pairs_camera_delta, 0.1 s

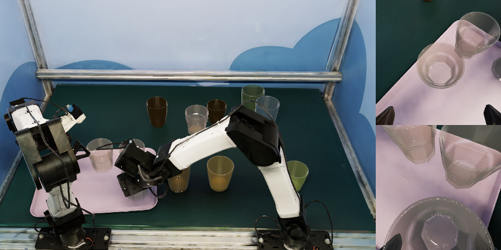R -157 164 1181, -37 19 91, 84 -34 42, 81. L -339 63 1192, 49 25 84, 70 46 -55, 97. Camera 963, 0 -76 -65

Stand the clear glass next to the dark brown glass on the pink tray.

R: position x=+0 y=+3 z=+4 rotation rx=+0.1 ry=+0.4 rz=-0.4 grip=+17 | L: position x=+0 y=+0 z=+0 rotation rx=-0.1 ry=+0.0 rz=+0.0 grip=+1
